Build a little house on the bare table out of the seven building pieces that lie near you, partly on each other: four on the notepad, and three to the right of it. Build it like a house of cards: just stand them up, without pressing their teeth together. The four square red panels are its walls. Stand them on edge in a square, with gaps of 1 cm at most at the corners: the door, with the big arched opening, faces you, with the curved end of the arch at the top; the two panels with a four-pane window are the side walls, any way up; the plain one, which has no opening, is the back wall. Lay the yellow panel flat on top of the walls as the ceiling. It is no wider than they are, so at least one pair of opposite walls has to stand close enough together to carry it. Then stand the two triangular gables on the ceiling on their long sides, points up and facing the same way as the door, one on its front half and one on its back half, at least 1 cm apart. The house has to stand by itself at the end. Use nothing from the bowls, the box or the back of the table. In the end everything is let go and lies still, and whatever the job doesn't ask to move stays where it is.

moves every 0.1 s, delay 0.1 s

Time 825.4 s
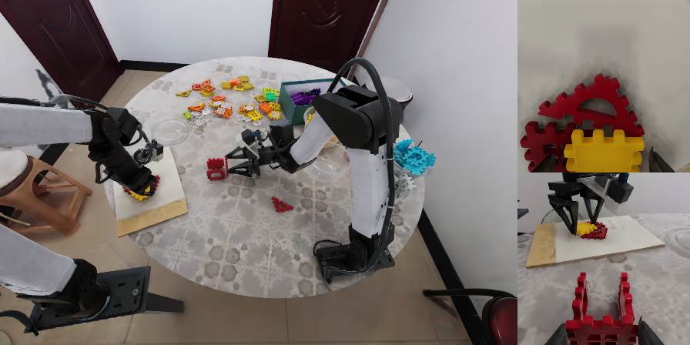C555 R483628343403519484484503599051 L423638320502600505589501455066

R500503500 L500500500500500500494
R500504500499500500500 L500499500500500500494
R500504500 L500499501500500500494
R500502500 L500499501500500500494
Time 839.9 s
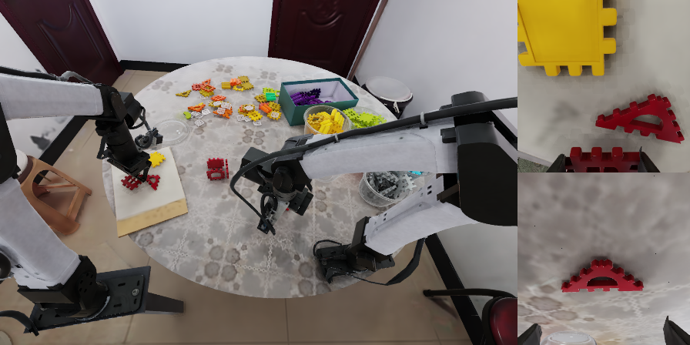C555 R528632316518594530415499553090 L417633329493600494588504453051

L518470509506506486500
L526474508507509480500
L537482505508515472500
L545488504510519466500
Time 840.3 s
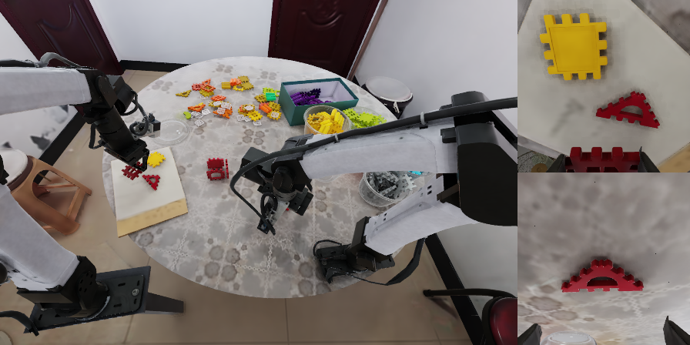C555 R528632316518594530415499553090 L421625333503600501587498450051

L551488507514522462500
L555488506516525459500
L556492503517526459500
L555495502518526458500
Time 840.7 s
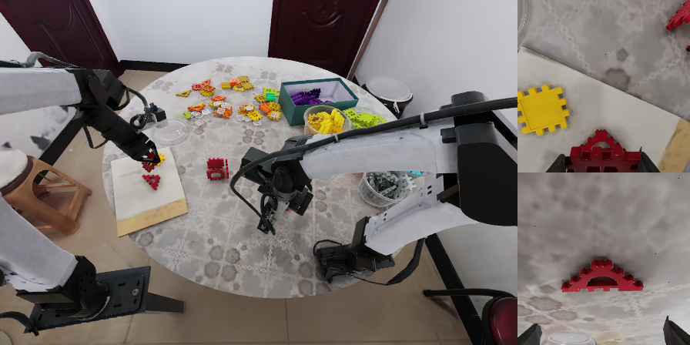C555 R528632316518594530415499553090 L433622339537592514573481434051

L552494499520525459500
L549492497522525460500
L546494491523524461500
L542495487524524461500
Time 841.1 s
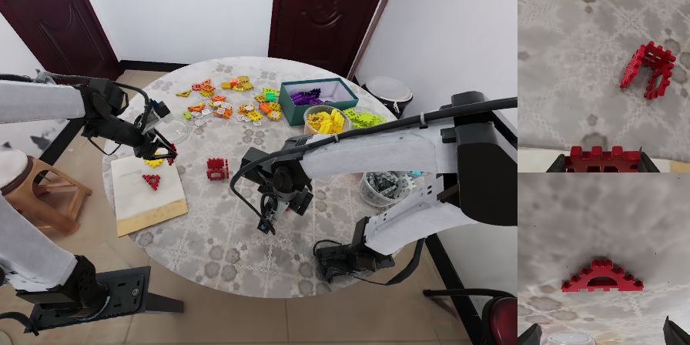C555 R528632316518594530415499553090 L446620345570567524548481414051

L541500479521523465500
L541505473518523468500
L535509470511519474500
L530513469505516479500
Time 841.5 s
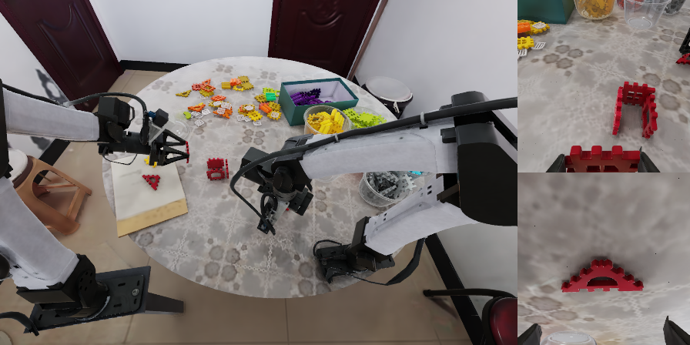C555 R528632316518594530415499553090 L457621346590536524526498404051

L523513472500512485500
L519514474496508489500
L511514481494504493500
L504515485491501496500
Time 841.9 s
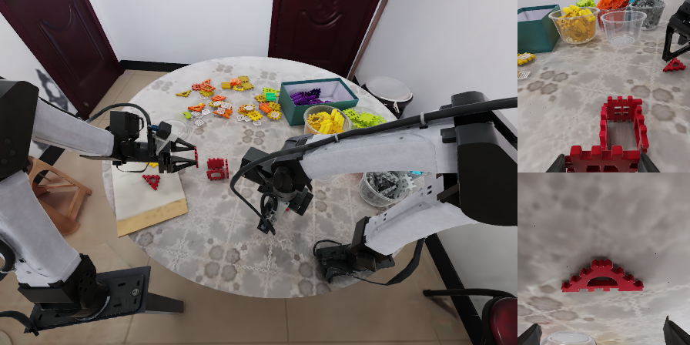C555 R528632316518594530415499553090 L463624343595523519518506402051

L502513486491501497500
L502511486493502497500
L503510486494503497500
L504510486495503497500
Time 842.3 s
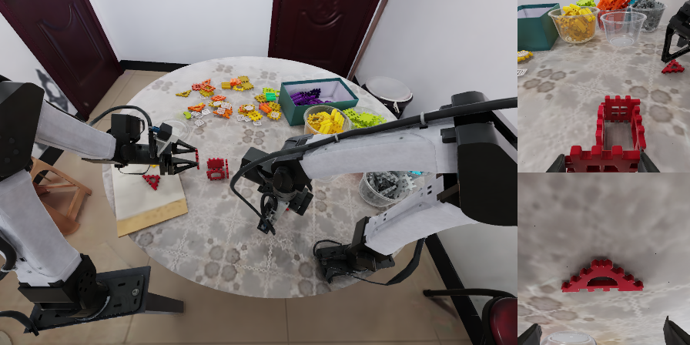C555 R528632316518594530415499553090 L463625343595523519519503402051

L504509486495503497500
L504509486495503497500
L503506489496502498500
L502503493498502498500
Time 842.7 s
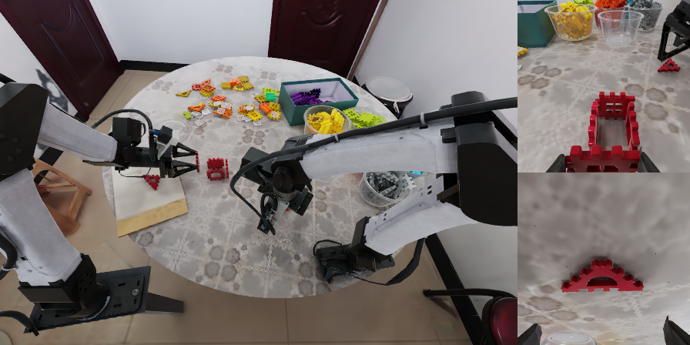C555 R528632316518594530415499553090 L463627341596522518518500402051

L501501496
L501500498
hold
hold
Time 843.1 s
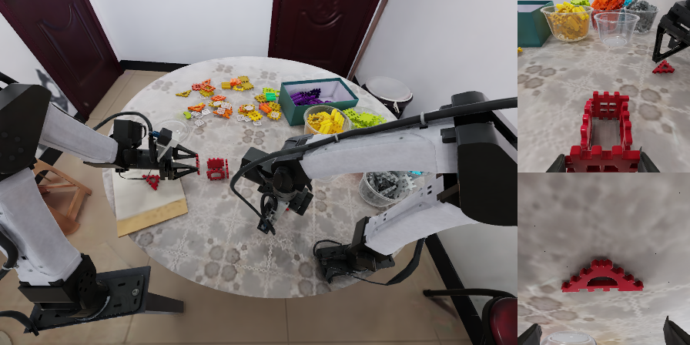C555 R528632316518594530415499553090 L463627340596521516517498401051

hold
L503502501
L507504501502500500500
L509507501
L509510501499499501500
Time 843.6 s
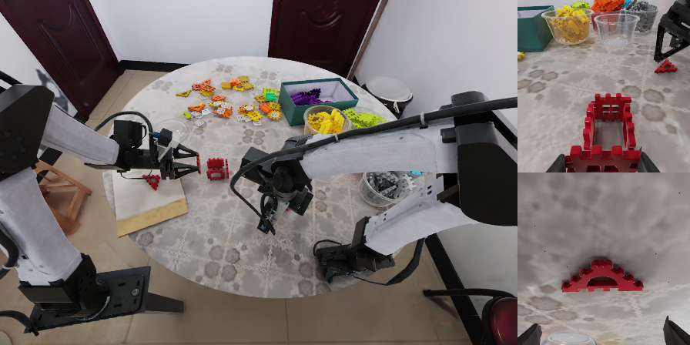C555 R528632316518594530415499553090 L465627340597519516516503401051

L507511502
L506510502
L506510502498499501500
L505508502
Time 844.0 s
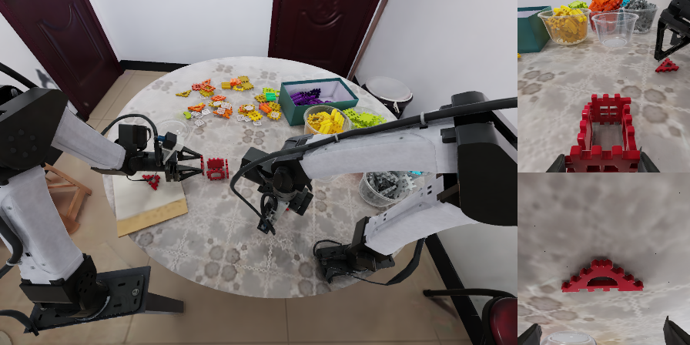C555 R528632316518594530415499553090 L466629340597519516516504401051

L503508502
L502506502
L502505501
L503503500500500500500
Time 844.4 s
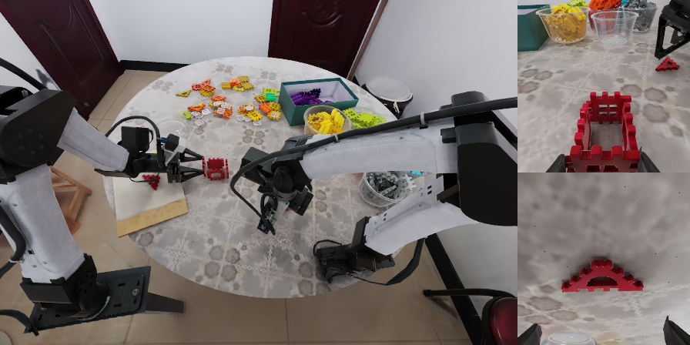C555 R528632316518594530415499553090 L467631340597519516515503401051

L502502500
L502502501
L502501500
L502501501
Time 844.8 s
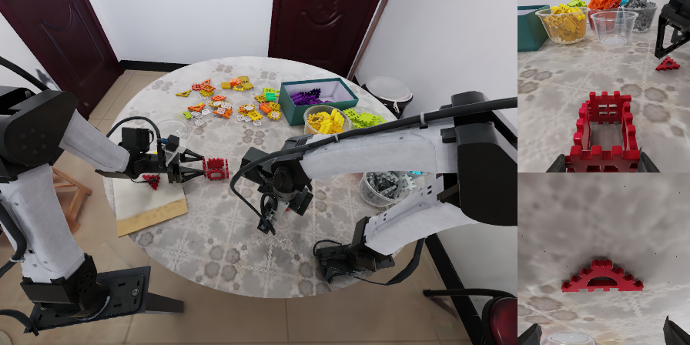C555 R528632316518594530415499553090 L467631340597518516515503401051

L501501501
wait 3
L500502501499499501500
L500504500
L500506500498499501500
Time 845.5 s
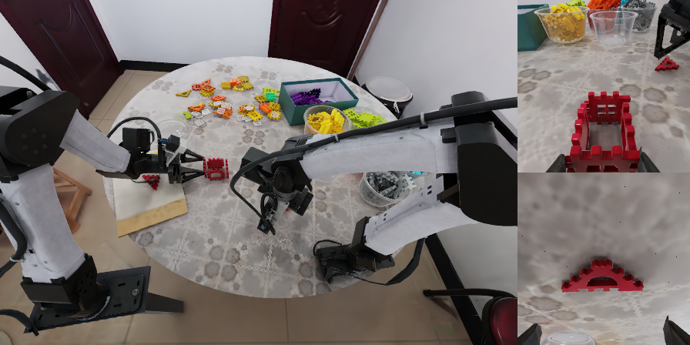C555 R528632316518594530415499553090 L468632340597519515515503401051

L500507500
L499505500
L499504500
L499502500
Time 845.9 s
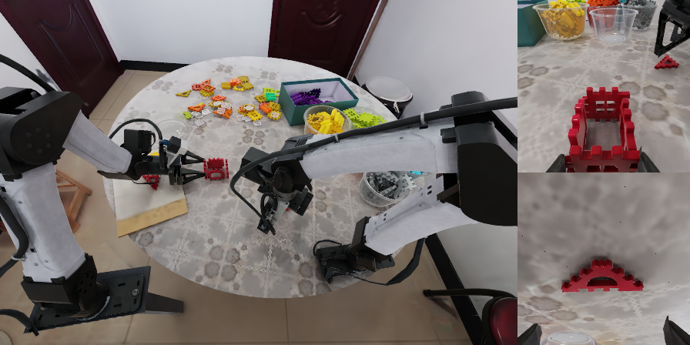C555 R528632316518594530415499553090 L468633340597519515515501401051

L499502500
L499502500499500501540
L499502500499499501540
L499501501501499500522
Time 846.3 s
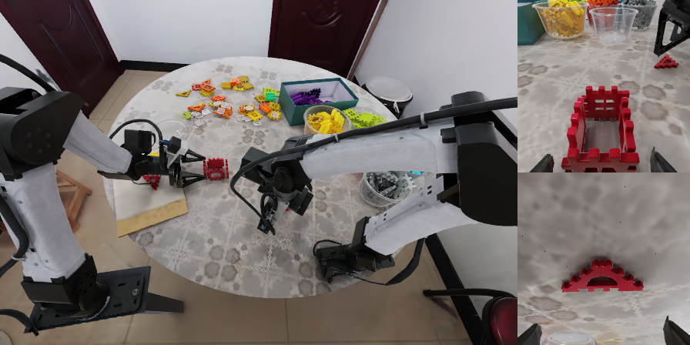C555 R528632316518594530415499553090 L468634339597519515515499401080

hold
hold
hold
hold
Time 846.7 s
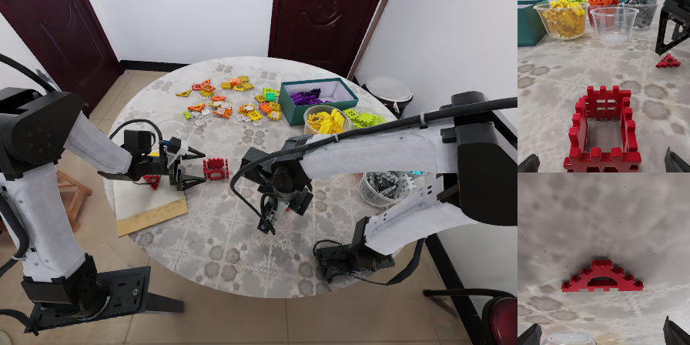C555 R528632316518594530415499553090 L468634340597519516516501401092

hold
hold
hold
L500490503503500500500
L500480505506500500500
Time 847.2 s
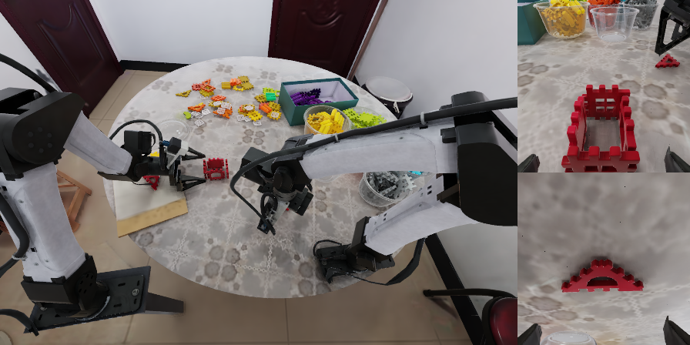C555 R528632316518594530415499553090 L468634340597519516516500401092

L500472507509500500500
L500463508512500499500
L500458508515501499500
L500456507515501499500
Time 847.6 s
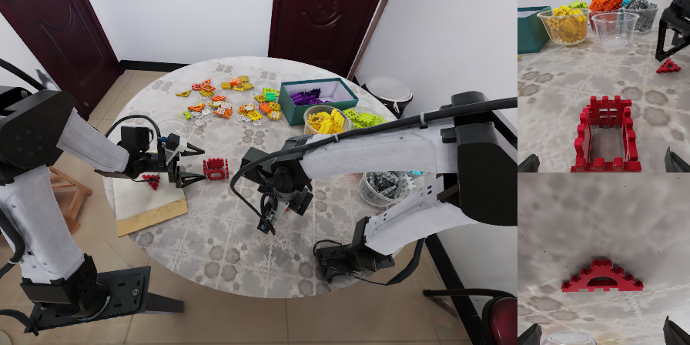C555 R528632316518594530415499553090 L468629341597518517516505401092

L493459512512499500500
L486462518510497501500
L483465523507495503500
L481464527505493505500
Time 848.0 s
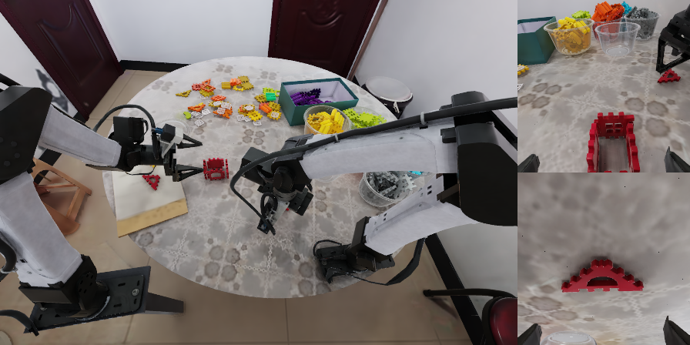C555 R528632316518594530415499553090 L466622342597519518517506402092

L479466531500489510495
L477468536496486514495
L472473539492482520494
L468478540489479524494
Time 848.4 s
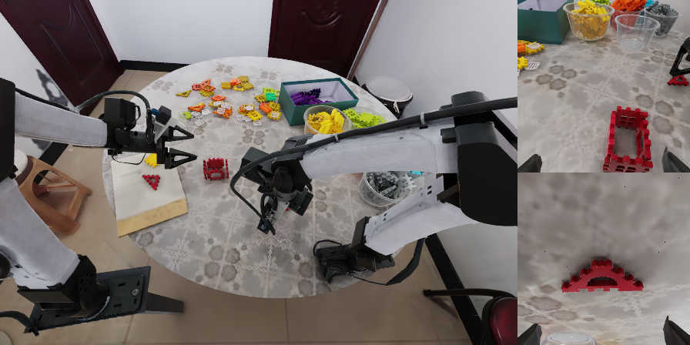C555 R528632316518594530415499553090 L461617348592532524528491404087

L462490535484477529494
L457500530479475531494
L456503522479475534494
L457507516478476536494
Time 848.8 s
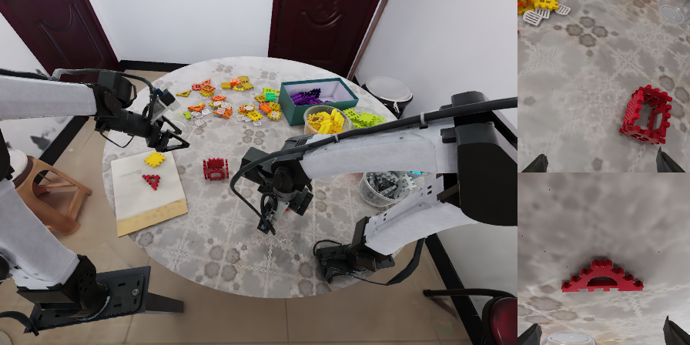C555 R528632316518594530415499553090 L451616353573563526551476417078

L452510510478476538494
L448510507480477540500
L448510504483479539500
L448510503486481538500
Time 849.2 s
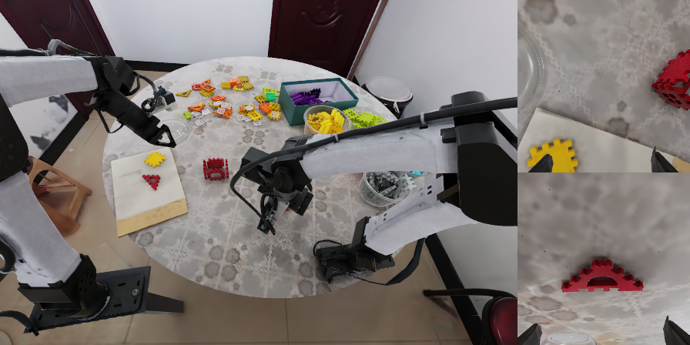C555 R528632316518594530415499553090 L437620352539591515576478439071

L456513504491485532500
L463516505494488528500
L475517503496492519500
L484516501498495513500
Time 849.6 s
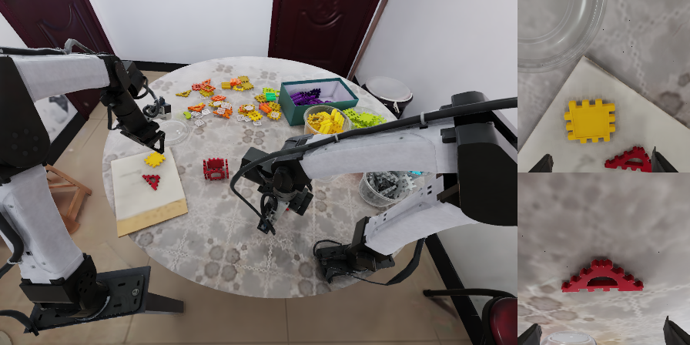C555 R528632316518594530415499553090 L425627350508600504588495452071

L491508501500498507500
L495503500500499504500
L498501500
hold
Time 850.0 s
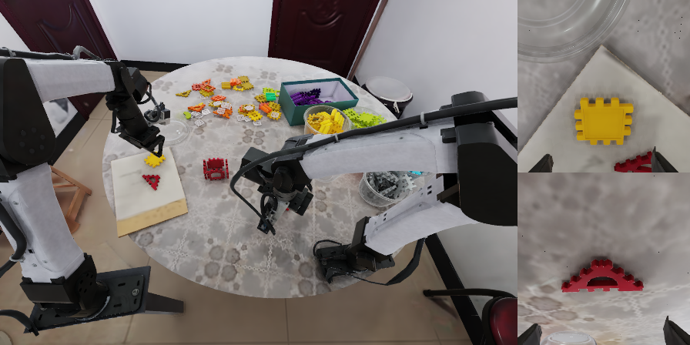C555 R528632316518594530415499553090 L423630350502600502589499455071

hold
L501505500501501501500
L504509501502501499500
L504513499
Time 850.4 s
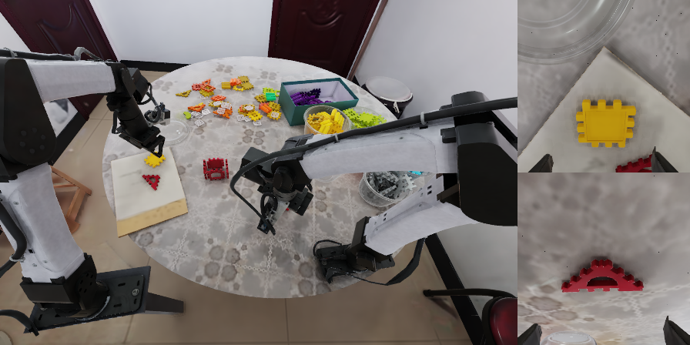C555 R528632316518594530415499553090 L423631351501600503589500455071

L504513499
L503510499500500498500
L503509499
L503509500
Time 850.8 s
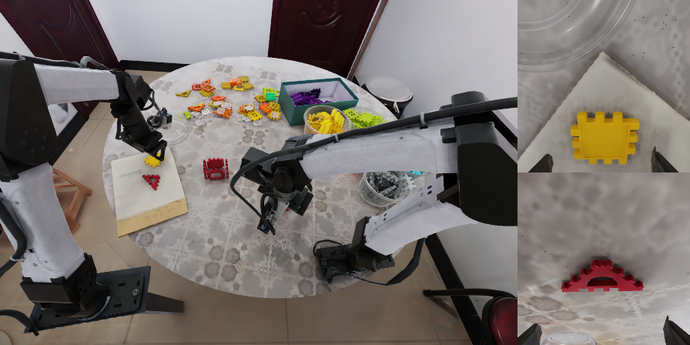C555 R528632316518594530415499553090 L423635350501600504589501455071

L503509500
L503507499
L503506499
L503505500
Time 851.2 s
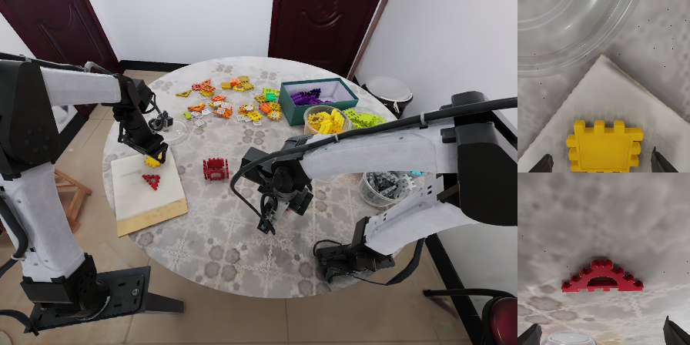C555 R528632316518594530415499553090 L423638350501600504589501455071

L501505500500500499500
L500504500500500501500
L500502500
hold
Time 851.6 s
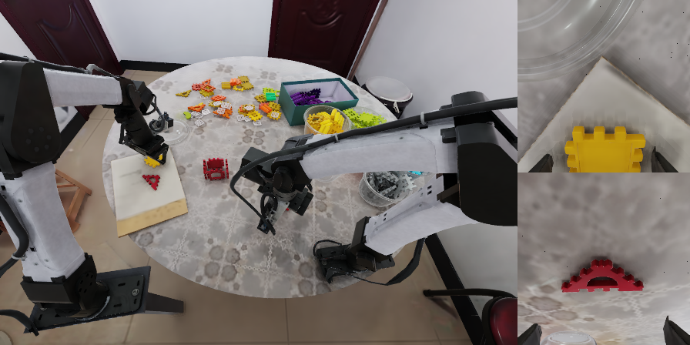C555 R528632316518594530415499553090 L423639351501600504589501455071

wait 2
L500501500500500500495
L500500500500500500495
L500500500500500500494
L500500500500500500494
